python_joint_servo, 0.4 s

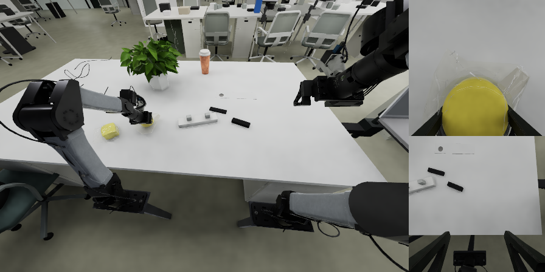R joints -12 78 97 -83 -5 -11, 280 -354 312, 46 -1 -89, 0 -100 1, 92. L joints 8 110 62 -13 1 1, 432 366 26, 48 5 -87, 10 -99 0, 71. Camera -69 -55 577, 60 8 -80, 9 -100 -3
right.servo_j([-0.215, 1.353, 1.702, -1.448, -0.091, -0.195])
right.gripper.move(0.092)
left.servo_j([0.135, 1.912, 1.080, -0.229, 0.013, 0.026])
left.gripper.move(0.071)

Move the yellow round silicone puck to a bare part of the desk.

left.servo_j([0.080, 1.738, 1.140, -0.479, 0.013, 0.024])
left.gripper.move(0.046)
